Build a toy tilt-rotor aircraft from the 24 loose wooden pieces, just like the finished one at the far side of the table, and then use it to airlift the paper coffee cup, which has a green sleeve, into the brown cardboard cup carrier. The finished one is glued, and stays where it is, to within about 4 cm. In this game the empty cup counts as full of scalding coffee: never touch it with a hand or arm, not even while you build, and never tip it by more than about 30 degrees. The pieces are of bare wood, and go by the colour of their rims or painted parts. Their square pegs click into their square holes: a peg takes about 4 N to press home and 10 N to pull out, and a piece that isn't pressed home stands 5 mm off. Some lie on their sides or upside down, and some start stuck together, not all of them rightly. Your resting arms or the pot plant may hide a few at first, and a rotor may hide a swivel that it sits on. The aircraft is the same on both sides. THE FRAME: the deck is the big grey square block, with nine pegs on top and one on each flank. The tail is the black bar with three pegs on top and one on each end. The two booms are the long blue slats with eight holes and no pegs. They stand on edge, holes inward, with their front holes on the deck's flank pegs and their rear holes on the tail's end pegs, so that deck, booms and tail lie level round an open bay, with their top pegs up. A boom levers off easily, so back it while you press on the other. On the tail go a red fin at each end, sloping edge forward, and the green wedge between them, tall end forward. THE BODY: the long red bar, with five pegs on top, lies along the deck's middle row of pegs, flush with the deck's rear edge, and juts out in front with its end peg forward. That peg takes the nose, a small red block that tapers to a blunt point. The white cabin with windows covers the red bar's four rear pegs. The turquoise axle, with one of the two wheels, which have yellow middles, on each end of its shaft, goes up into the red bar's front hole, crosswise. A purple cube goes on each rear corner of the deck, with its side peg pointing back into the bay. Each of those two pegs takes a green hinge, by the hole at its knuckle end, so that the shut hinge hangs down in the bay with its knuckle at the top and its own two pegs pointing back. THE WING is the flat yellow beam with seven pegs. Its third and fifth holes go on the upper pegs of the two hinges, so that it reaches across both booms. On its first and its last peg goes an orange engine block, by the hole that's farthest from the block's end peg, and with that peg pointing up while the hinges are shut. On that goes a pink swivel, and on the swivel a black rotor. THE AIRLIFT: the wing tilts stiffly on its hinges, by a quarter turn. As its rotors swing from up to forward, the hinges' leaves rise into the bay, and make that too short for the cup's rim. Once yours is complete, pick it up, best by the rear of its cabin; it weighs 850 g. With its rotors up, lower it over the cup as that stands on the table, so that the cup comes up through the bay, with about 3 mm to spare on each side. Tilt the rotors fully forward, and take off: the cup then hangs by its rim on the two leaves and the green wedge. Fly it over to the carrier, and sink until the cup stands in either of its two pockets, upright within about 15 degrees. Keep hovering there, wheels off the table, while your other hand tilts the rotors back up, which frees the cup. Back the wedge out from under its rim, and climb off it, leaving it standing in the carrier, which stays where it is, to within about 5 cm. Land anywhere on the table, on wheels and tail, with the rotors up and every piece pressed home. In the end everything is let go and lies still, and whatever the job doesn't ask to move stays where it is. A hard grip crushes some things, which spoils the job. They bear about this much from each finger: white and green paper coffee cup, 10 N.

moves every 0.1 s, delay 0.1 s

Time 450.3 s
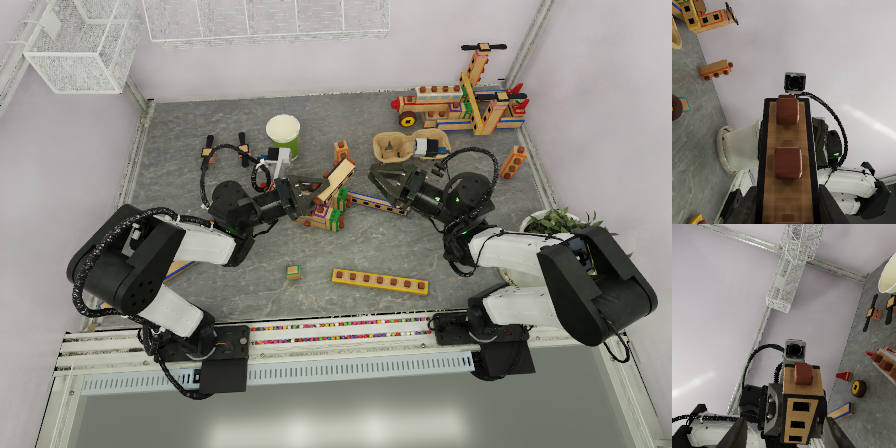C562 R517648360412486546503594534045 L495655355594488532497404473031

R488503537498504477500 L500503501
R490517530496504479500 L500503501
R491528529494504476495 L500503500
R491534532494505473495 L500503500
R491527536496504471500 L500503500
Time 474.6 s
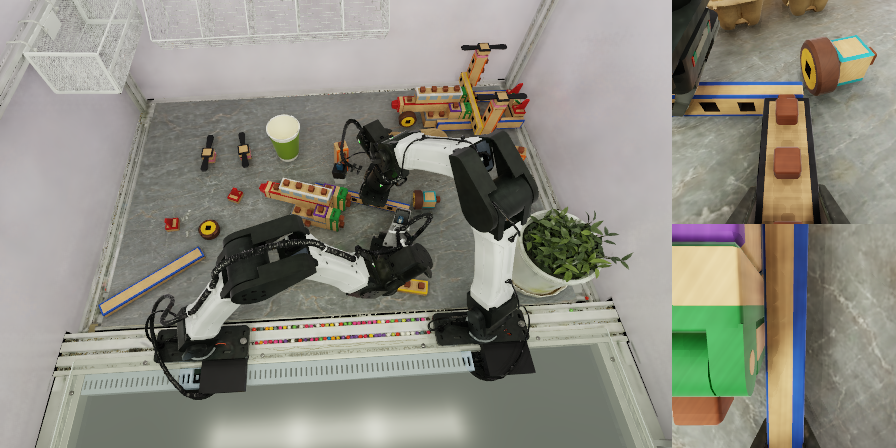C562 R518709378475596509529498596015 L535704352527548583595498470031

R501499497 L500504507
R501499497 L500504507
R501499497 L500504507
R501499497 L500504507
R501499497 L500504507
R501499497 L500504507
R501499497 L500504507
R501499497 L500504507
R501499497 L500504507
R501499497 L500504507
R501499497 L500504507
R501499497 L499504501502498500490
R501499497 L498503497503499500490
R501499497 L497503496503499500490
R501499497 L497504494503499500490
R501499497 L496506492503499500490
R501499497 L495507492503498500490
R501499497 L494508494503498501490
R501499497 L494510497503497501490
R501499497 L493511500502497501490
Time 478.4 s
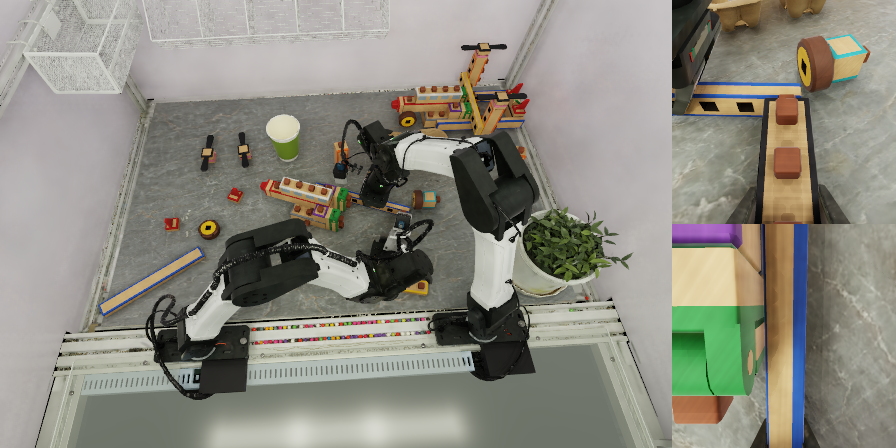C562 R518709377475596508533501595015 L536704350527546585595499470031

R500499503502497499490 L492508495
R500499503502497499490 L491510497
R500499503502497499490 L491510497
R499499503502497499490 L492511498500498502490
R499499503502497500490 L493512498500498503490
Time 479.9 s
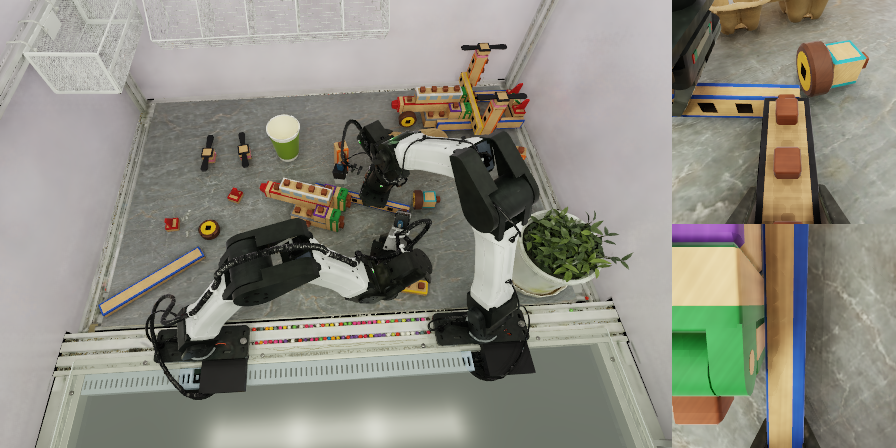C562 R518709377475596509530499595015 L536705351527545585596497471031

L495507499500499503490
L496503498
L497502498
L497502498
L498503498
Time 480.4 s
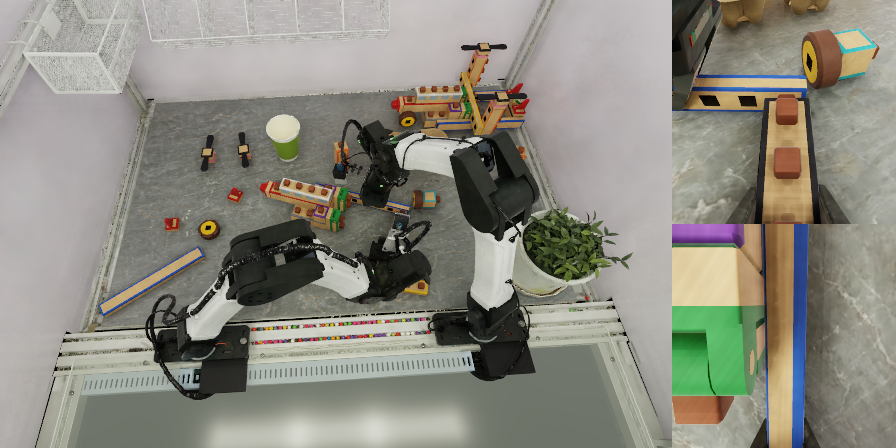C562 R518709377475597508530499595015 L535706351526545585596499472031

L498503498
L498502499
L499502499
hold
hold
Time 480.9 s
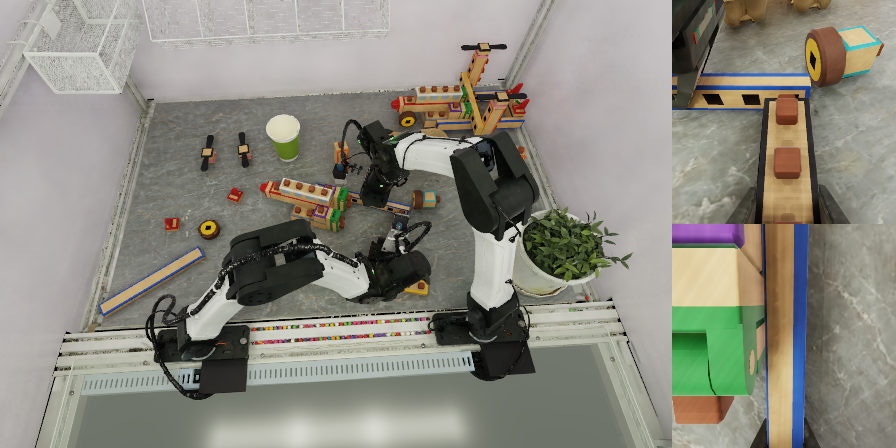C562 R518709377475597508530500595015 L535706352525546585596500472031

hold
L500501500499501500490
L501500500498502500490
L502501500498502500490
L502501499498502500490
L503501499498502500490
L503501500498502500490
L503501501498502500490
L503501501498502500490
L504501502498502500490
L504501503498502500490
L504500503498502500490
L504500504498502500490
L504500504498502500490
L504500503498502500490
L505500503498502500490
L504500503498502500490
L504500503498502499490
L503500503
L503500502
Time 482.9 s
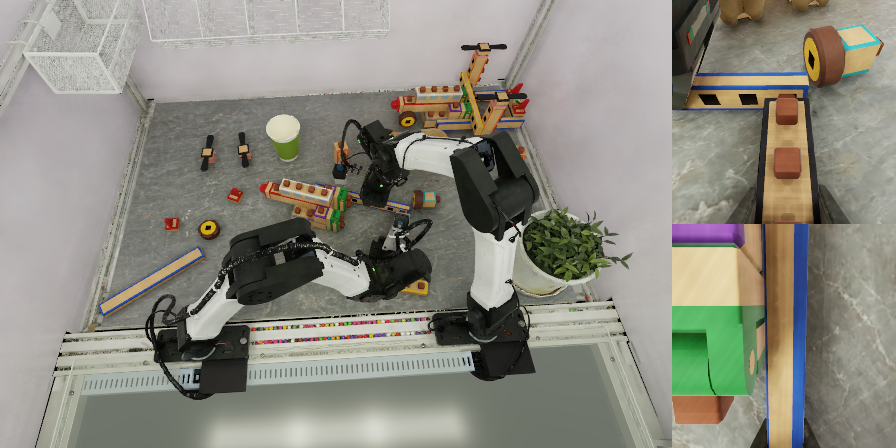C562 R518709377475597508529499596015 L535706352526547584596500471031

L502500502
L502500501
L501499500
L501498498500500499490
L500498500
L500498501
L500498502
L500498503
L500498503
L501498504
L501498505
L501498505
L501498506
L501498506
L501498506
L500499503
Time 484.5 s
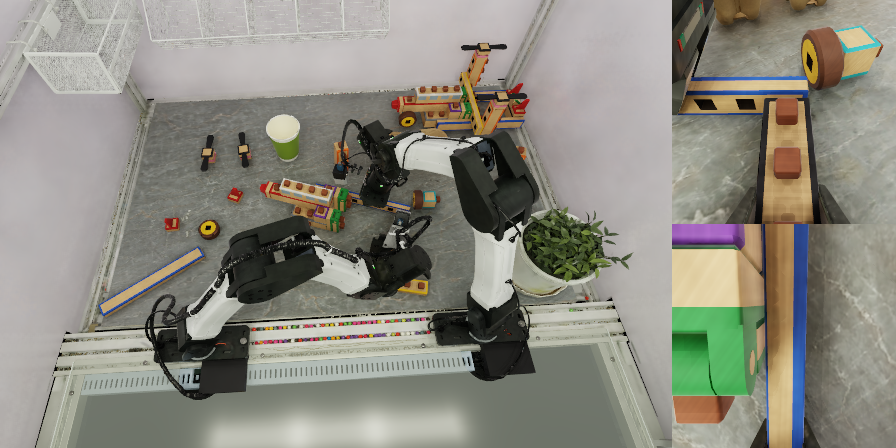C562 R518709377475597508530500596015 L536706353527548584595499470031

L500499503
L500498503
L500498503
L500498502
L500498503
L500498502
L500498502
L500498502
L500499502
L500498501
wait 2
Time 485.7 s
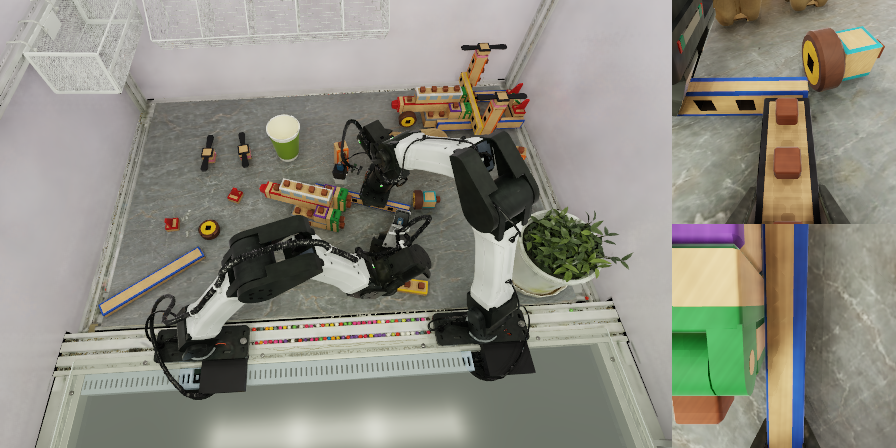C562 R518709377475597508529499596015 L536706353527547584595499470031

hold
L500499501
L501500501
L501500506
R500500498 L501500510
L501500511
R500500495 L501499512500498499490
R500501492498500500490 L501498512
R500502488496500499490 L500497511500498498490
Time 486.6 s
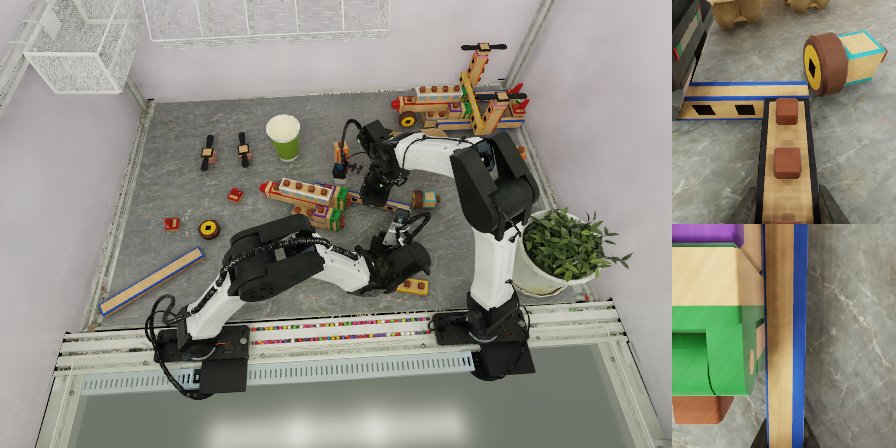C562 R518709377475596509529498596015 L536706355526547584595500470031

R501502484495500499490 L501496513500497497490
R501503481494500499490 L500495514501497497490
R501503481493500499490 L500495514501497496490
R501503481493500499490 L501495514501497496490
R501503481493500499490 L501495514501497496490
R501503482494500499490 L500495514501497496490
R501503482494500499490 L500495514501497496490
R501503482494500499490 L500495514501497496490
R501503481494500499490 L500495514501497497490
R501503481493500499490 L500495514501497497490
R501503481493500499490 L501495514501497496490
R501503481493500499490 L500495514501497496490
R501503482494500499490 L500495514501497496490
R501502482494500499490 L500495514501497496490
R501502482494500499490 L500495514501497496490
R501502487495500499490 L500496511500498497490
R500501492497500500490 L499498507500499498490
R501501495498500500490 L500499503499500499490
R502500499499500500490 L501500500499501499490
R502500498
R502499502500500500490 L500501498
R502499504502500500490 L500502495499502500490
R502498507 L500503493
R502497509503500500490 L499503492498502501490
R502497508503500500490 L499505490498503501490
R501498508503499500490 L499506487497503502490
R501498507503499500490 L499506488497503502490
R501497507503499500490 L498506488497503502490
R500497507503499500490 L498506488498503502490
R500497507503499500490 L498506488498503502490
R500497507503499500490 L498506488498503502490
R500498507503499500490 L498506488497503502490
R500498507503499500490 L498506489497503502490
R500498507503499500490 L497506491497502502490
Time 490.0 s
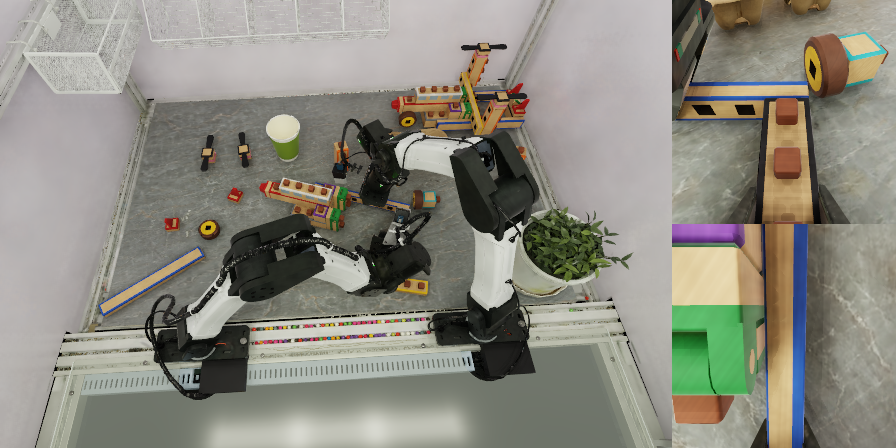C562 R518709378475596509529498596015 L536706355527547584595499470031

R500498506 L497506491497502503490
R500498507503499500490 L497506492498502503490
R500498507503499500490 L497506492498502503490
R500498507503499500490 L497506492498502503490
R500498507503499500490 L498506493498501503490
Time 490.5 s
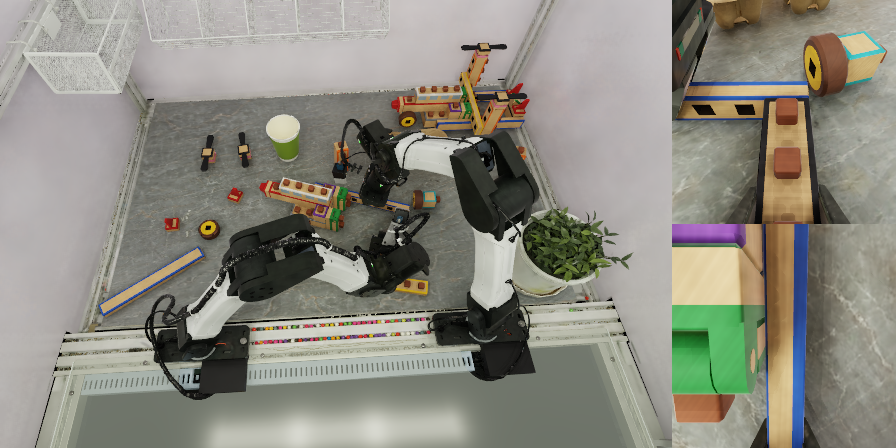C562 R518709377475596509530499596015 L536706355527547584595499470031

R500498507503499500490 L498506493498501503490
R499498504 L499504493498501502490
R499499500501499500490 L500503494
R499500499 L500502494498500501490
R499500497500499500490 L499501497
R498501495499499500490 L499499499498498500490
R498501495
R498501495
R499501495
R499501495
R499501495
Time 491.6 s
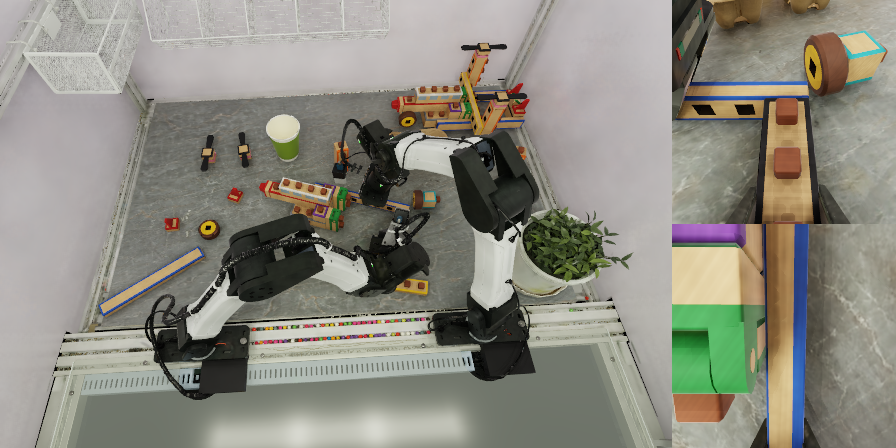C562 R517709377475596509530499596015 L535706355527547584595499470031

R499500495
R499500496
R500500496
R500500497
R501500497
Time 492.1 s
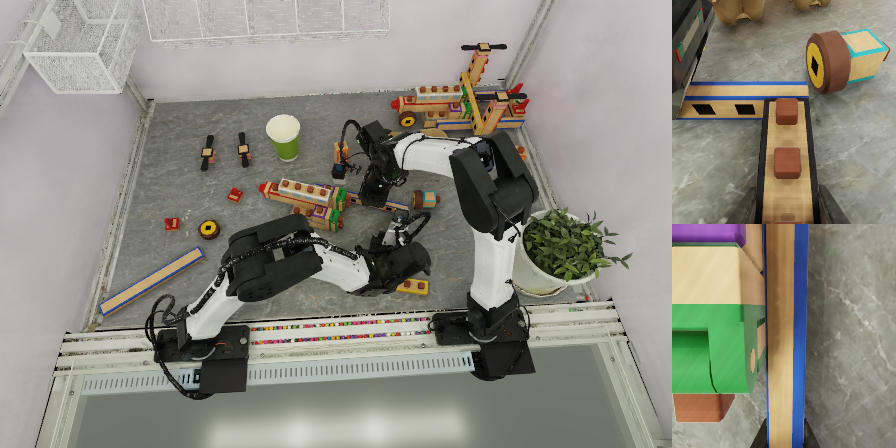C562 R517709377474596508529499596015 L535706354526548584596499471031

R501500497 L501500501500500500515
R501500498 L501500501500500500515
R501500498 L501500501500500500514
R502500497 L504496502
R502500497 L505494503503502498500
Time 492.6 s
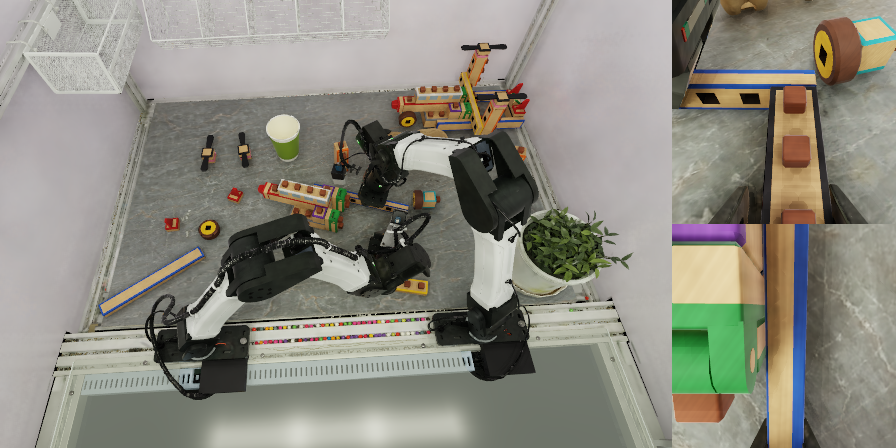C562 R517709377474596509528499596015 L534708354524550583596499473045

R502500497 L506494503503502498500
R502500497 L505494502502501499500
R502500497 L503496502
R501500497 L502498502
R501500497 L502498502
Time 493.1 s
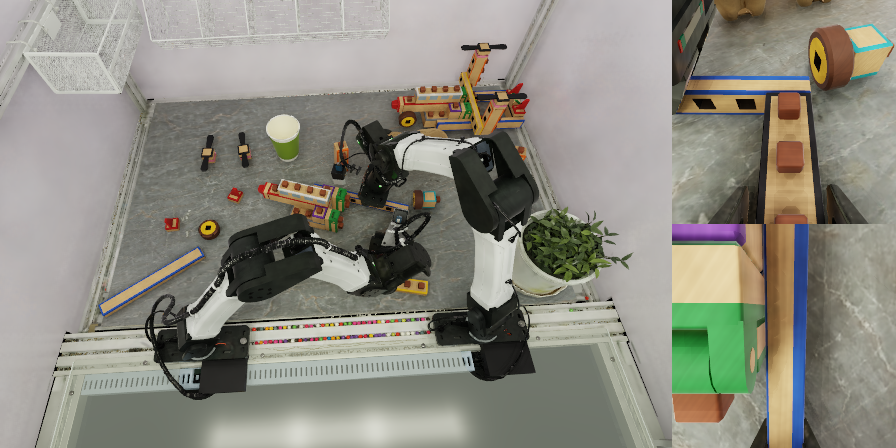C562 R517709377474596509528499596015 L535707354525549583596499471045

R502501498 L502498502
R502501498 L501498501
R501501498 L501498501
R501500498 L501499501
R501501498
R501501498
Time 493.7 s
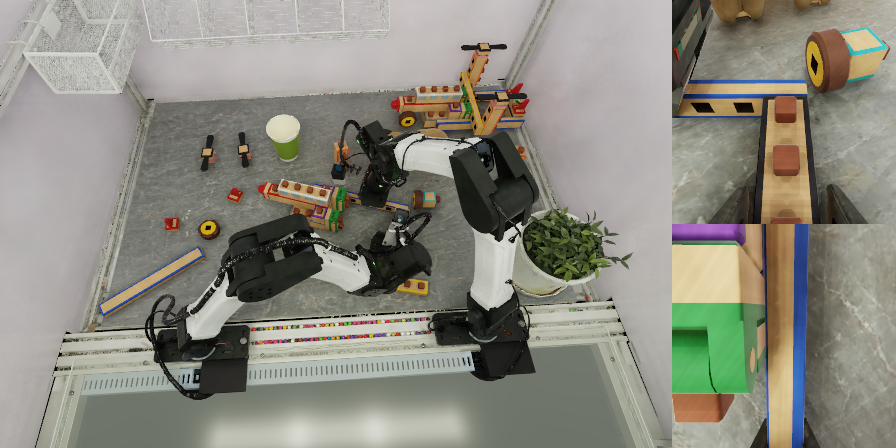C562 R517709377474596509528499596015 L536706354526549583596498471045

R501501498
R501501498
R501500498
R501501498 L498501500
R501501498 L499501501
R501500498
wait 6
L499502500
L499502500
L499501500
R500500500500500500515 L499502500
R500500500500500500515 L499501500
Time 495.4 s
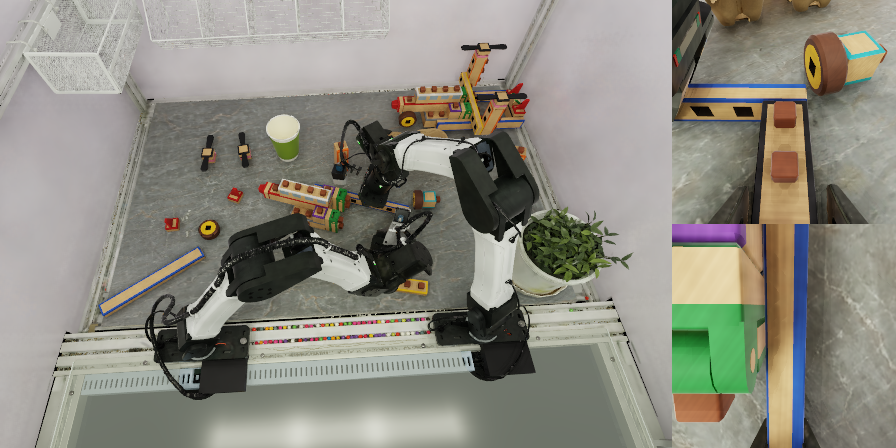C562 R517709376475596508529499596022 L536706354526549583596498471045

R500500500500500500513
hold
R499502501
R499502501
R499502501
R499502502
R499501502
R499501502
R499501501
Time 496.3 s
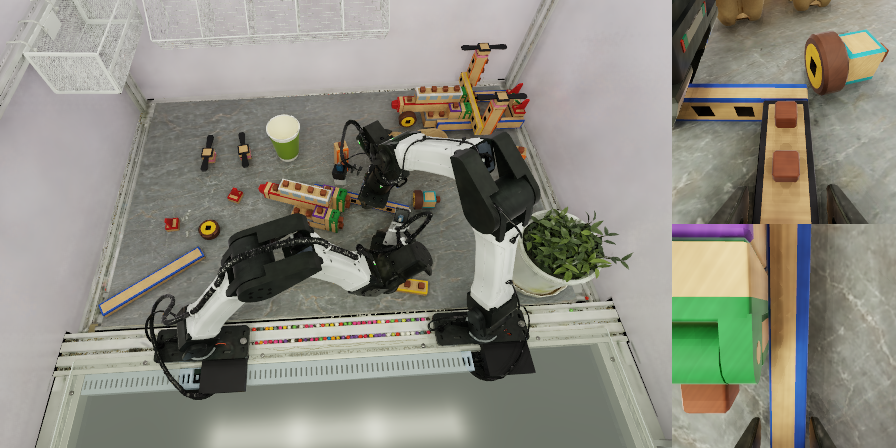C562 R517709376475596508529499596029 L536706354526549584596499471045

R499501501
hold
hold
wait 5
L498495490
R500500500 L496490480
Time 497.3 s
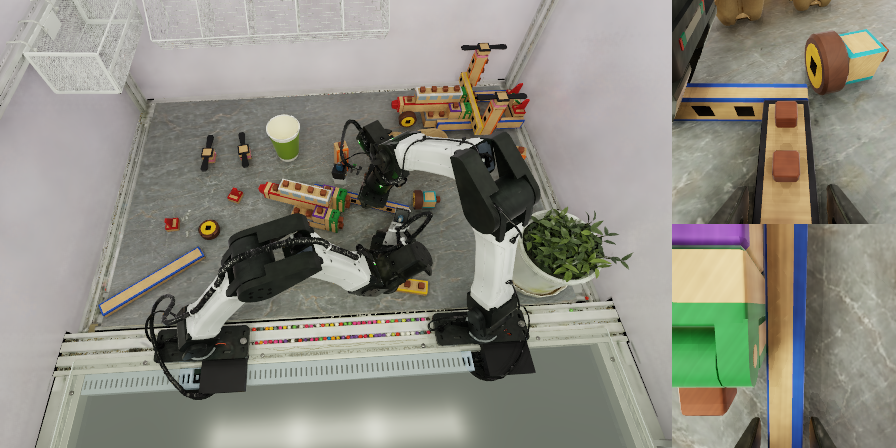C562 R517709377474596509529499596029 L535706354525549584596499472045

L492483469
L489475461
L487468464
R503490499 L480455473500498498500
R505480499 L474448479499497500500
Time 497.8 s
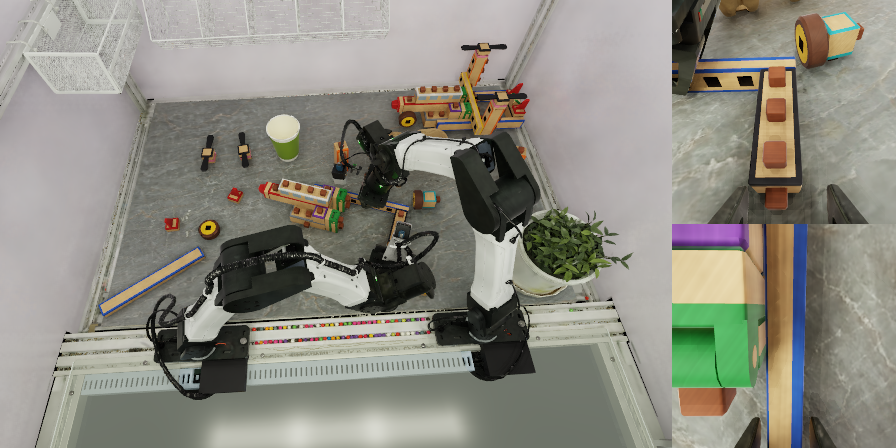C562 R518709376475596508529500596029 L533699341526550583595500470045

R514463501500502500500 L462443496497496504500
R522445506501505500500 L455442512496494508500
R528438510503507501500 L452456521495495512510
R531441509504508501500 L452470525494496514510
R532451504502508500500 L456479523493498515505
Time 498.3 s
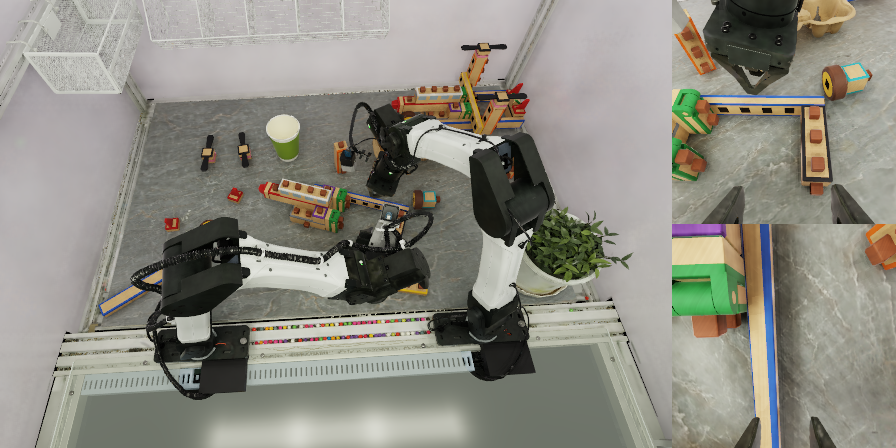C562 R525695380475596511535498594029 L520681345517553583597505477054

R524469499500505499500 L470487511494501511500
R522471499500505499500 L472489511494502511500
R522470499501505500500 L470490514493503512500
R525464501503506500500 L463489520492502514500
R519467502504505501500 L471489515494502510500
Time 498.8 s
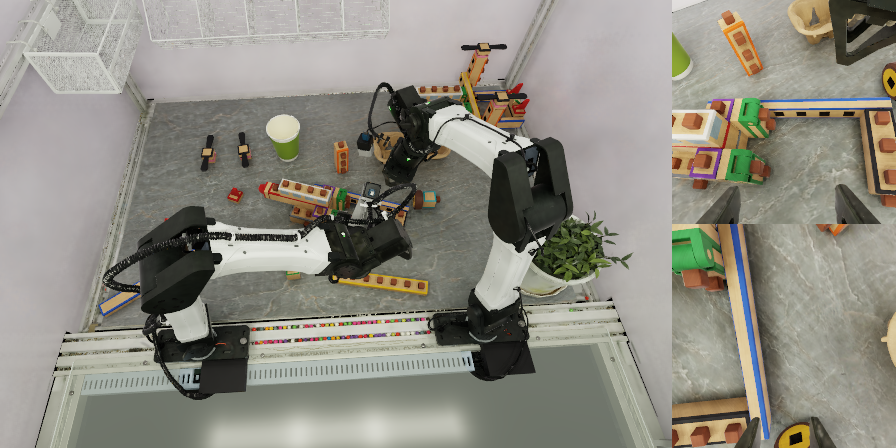C562 R535686381477597512543499590029 L505679353503561579596521481054

R511474501504503501500 L471491512493504510500
R504483499 L470494512492505511500
R503488499 L463495515491504512500
R502488500 L469496512493503510500
R502488500 L468499508492504510500
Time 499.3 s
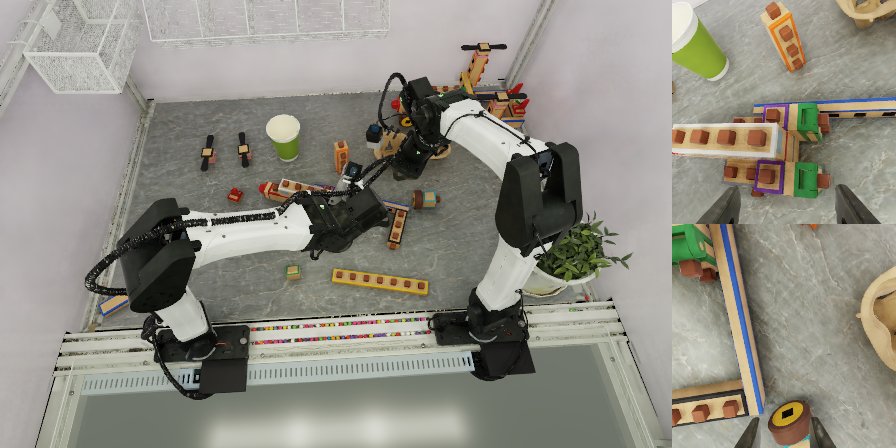C562 R536683381477596513544499590029 L494677360495566575593530480054

R502488501 L466502506490505512500
R501490502 L459503508489505513500
R501494502 L466503506491504510500
L465505503490505510500
L464506501488506510500
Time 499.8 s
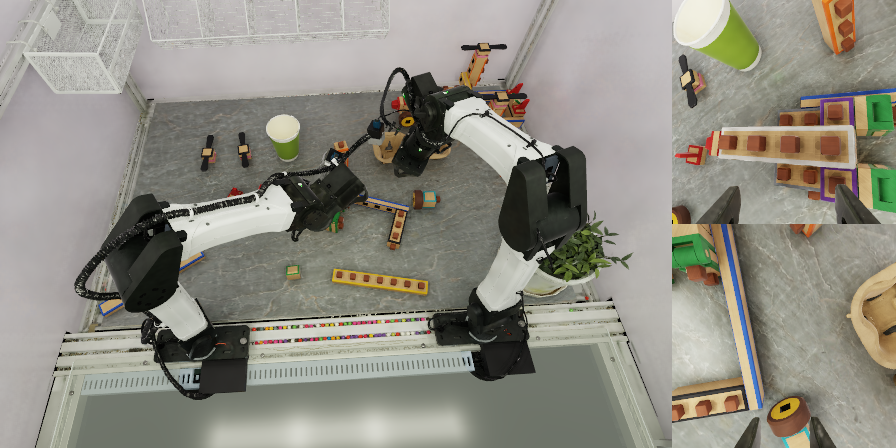C562 R536680381476596515544497590029 L482678365486571569588540476054

L457507502487506511500
L466504501489505508500
L467505497488506508500
L466507496487507508500
L458508496486507509500
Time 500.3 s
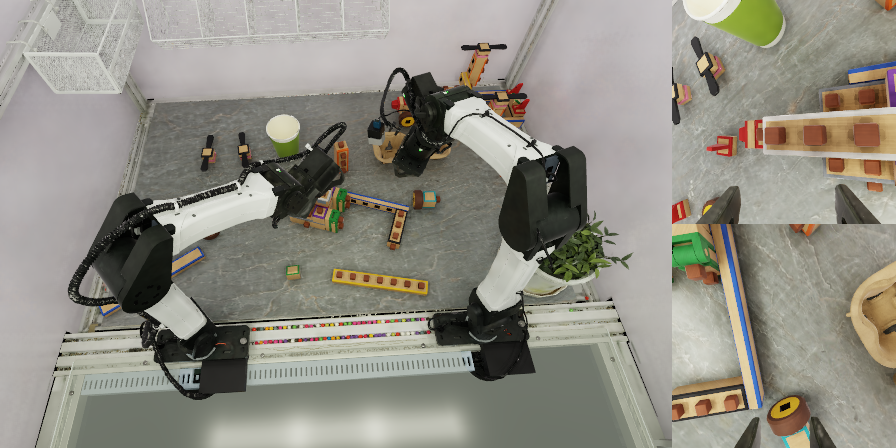C562 R536680381476596515544497590029 L468680368479577560583547468054

L465506496489505507500
L467506493488506506500
L467507491486507506500
L459508491484507506500
L467506491488506504500
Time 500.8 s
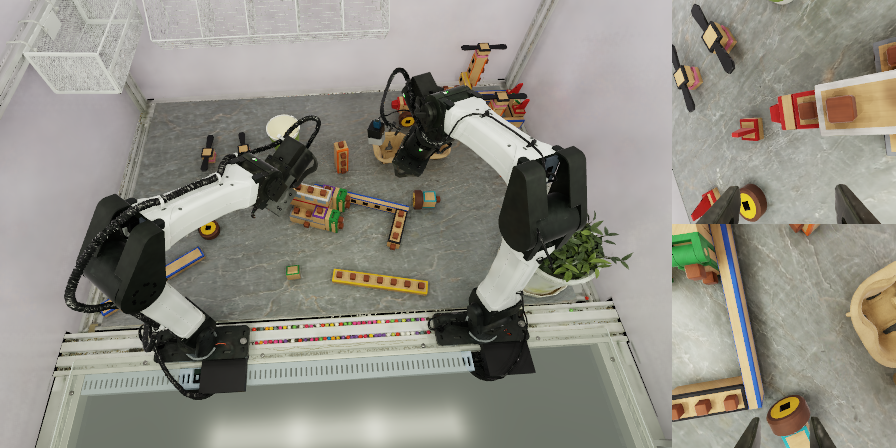C562 R536680381476596515544497590029 L452683369472583549577550461054

L469507487487507503500
L469508485486509503500
L462510484484508503500
L470507486487506502500
L472508483486508500500
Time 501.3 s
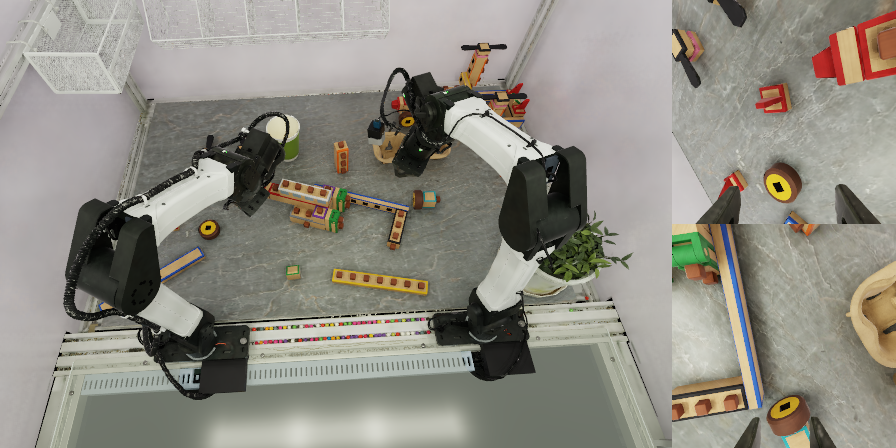C562 R536680381476596515544497590029 L436686367468588536573547451054

L472508480485509499500
L464510477484509499500
L473507480487507499500
L477507477487509497500
L476508475486510495500
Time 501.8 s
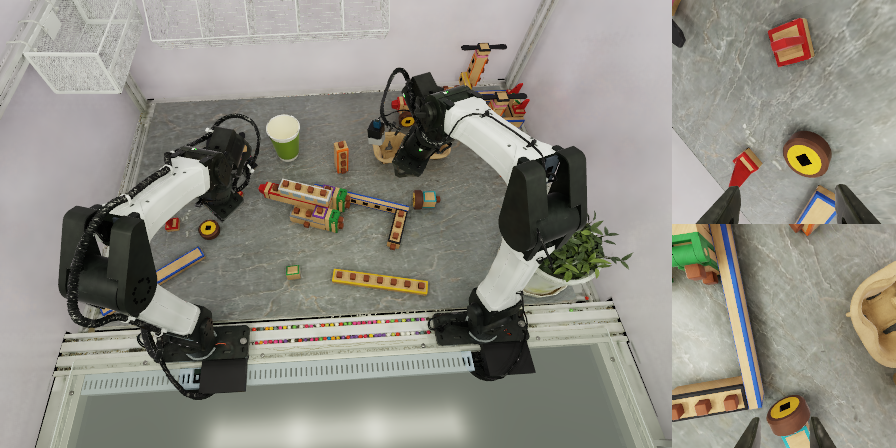C562 R536680381476596515544497590029 L423689362468592524570540441054

L469510471484510495500
L478507475488508495500
L483508473488510493500
L482508469488511491500
L476509464486510490500
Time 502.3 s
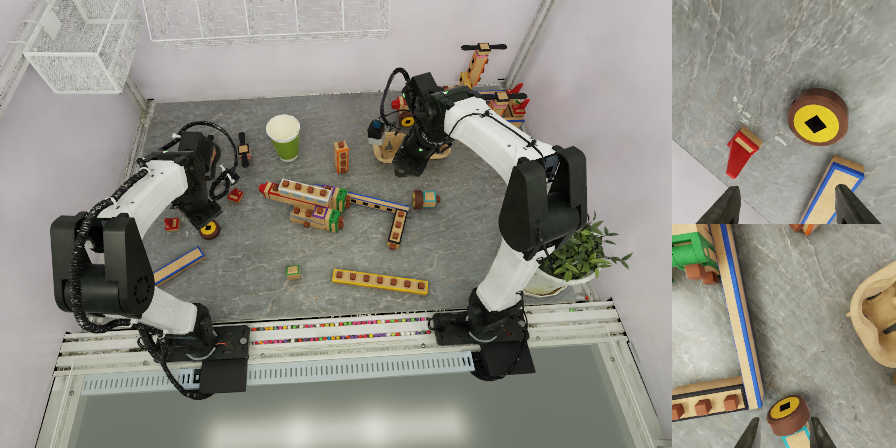C562 R536680381476596515544497590029 L410692354473596512569527433054

L475509459487511489500
L481509458487513486500
L487509459489513486500
L492507461491513485500
L498508464494513484500
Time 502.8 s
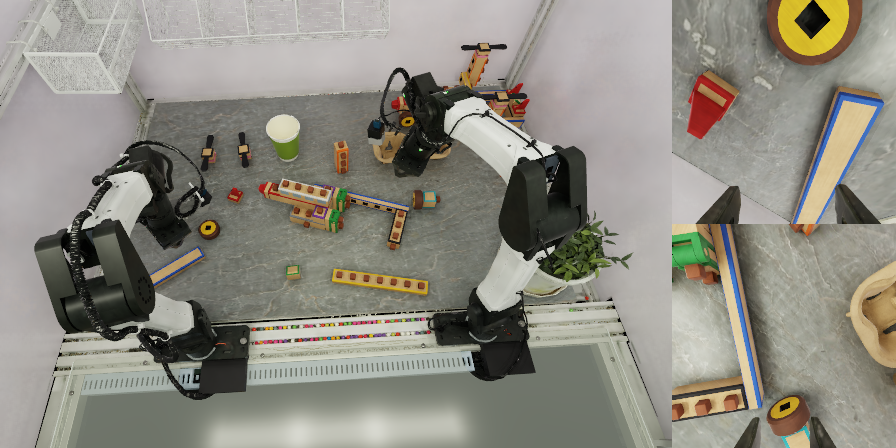C562 R536680381476596515544497590029 L398695341484599501566512426054

L501506467495512484500
L504505471497511486500
L509504480498510488500
L512507484499508490500
L513509488499506491500
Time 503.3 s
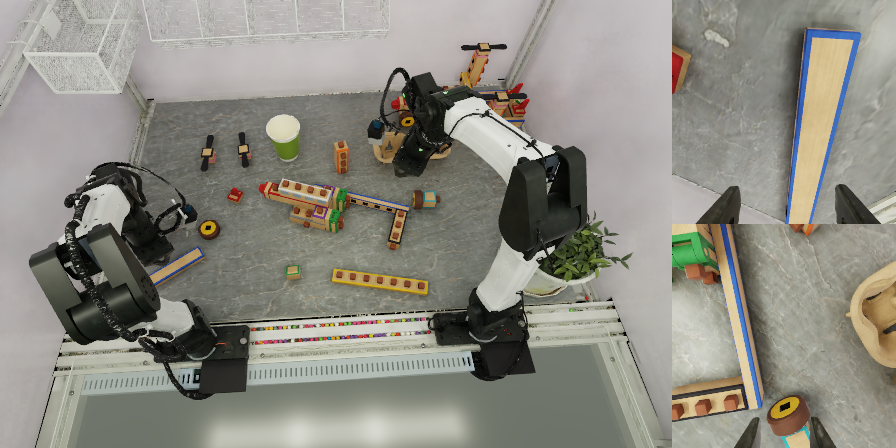C562 R536680381476596515544497590029 L395696334492600498561503421054

L513511489500504492500
L511511492501503492500
L510511493501502493500
L509510494501502493500
L509511494501502493500
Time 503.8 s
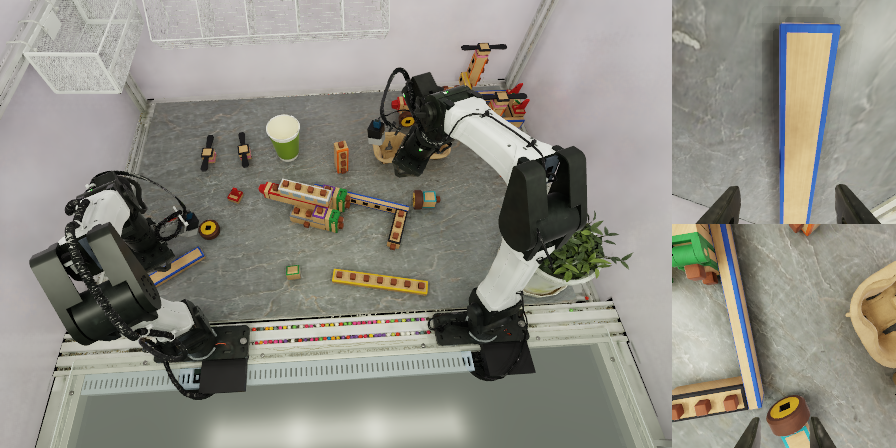C562 R536680381476596516544496590029 L396699332494600498559501420054

L510509494501502493500
L511508495501502493500
L511505496501502494500
L511504496501501494500
L511504495500501494500
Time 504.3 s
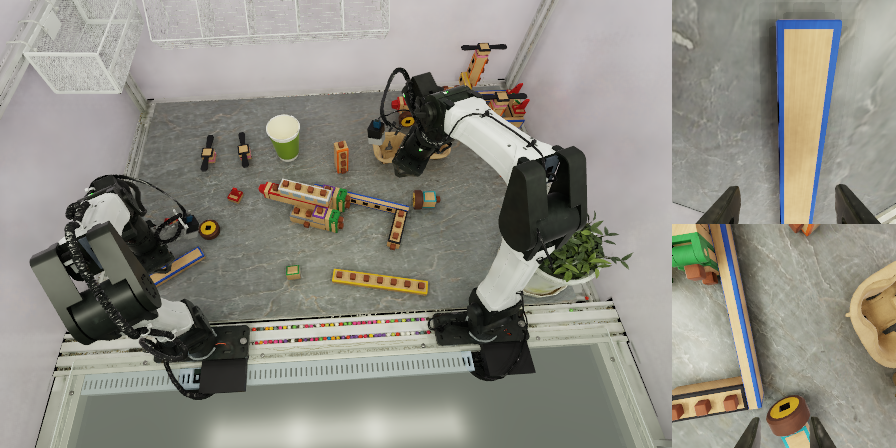C562 R536680381476596516544496590029 L395701332495600498559502419054

L511504495500501494500
L510503496500501494500
L507501497500500496500
L504500498
L503500497
